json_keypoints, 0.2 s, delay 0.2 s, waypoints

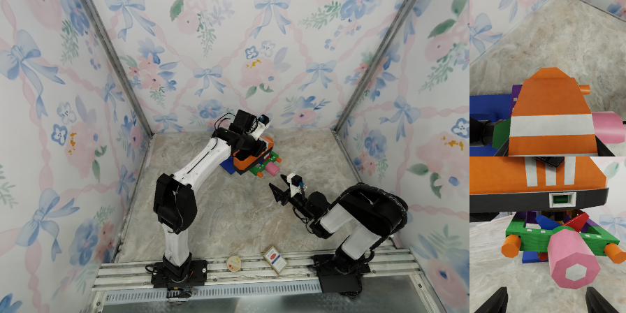R 300 -93 145, 81 59 -1, 59 -81 -1, 66. L 414 -15 257, 47 -57 -68, -76 -65 1, 58. Camera -123 113 859, 62 -3 -78, -5 -100 1
{"right": {"points": [202.6, -163.8, 146.1, 274.4, -58.4, 145.9, 325.0, -128.2, 145.1]}, "left": {"points": [357.6, 53.3, 338.1, 384.5, -40.1, 257.6, 443.8, 10.4, 256.6]}}

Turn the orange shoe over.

{"right": {"points": [202.7, -163.9, 147.6, 274.4, -58.6, 149.0, 325.0, -128.0, 148.3]}, "left": {"points": [357.1, 53.6, 334.4, 399.9, -24.0, 251.4, 427.9, 0.7, 251.1]}}
